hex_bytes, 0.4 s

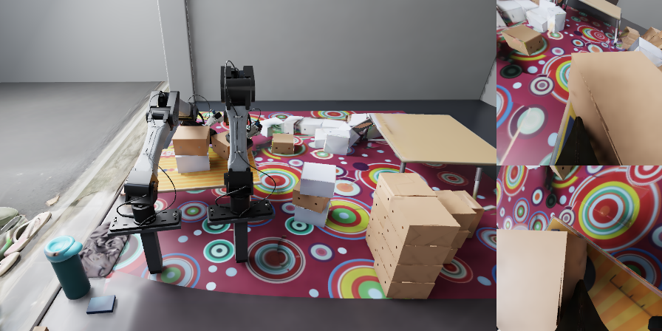R -33 584 1149, 7 84 54, 66 37 -66, 0. L -123 596 1255, 83 54 10, 27 -25 -93, 0. Camera 822, 0 50 87, 100 0 0

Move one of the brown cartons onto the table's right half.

85C96677673A85E811FFF81869D6DC8FD78F849FFF
